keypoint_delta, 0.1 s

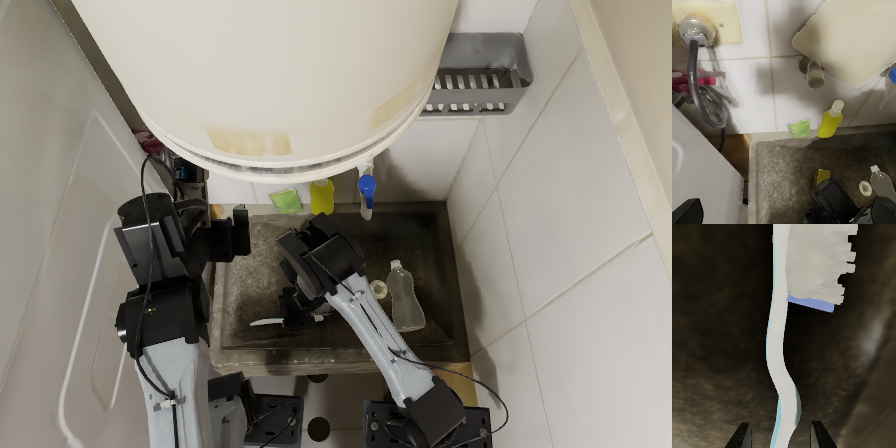R -110 1141 298, -44 89 -8, 24 3 -97, 34. L -179 619 325, 4 56 83, 100 -1 -5, 92. Camera 1097, 1 90 44, 100 -1 0

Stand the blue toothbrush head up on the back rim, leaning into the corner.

R492506498501500496500500505 L500500500500500500500500500
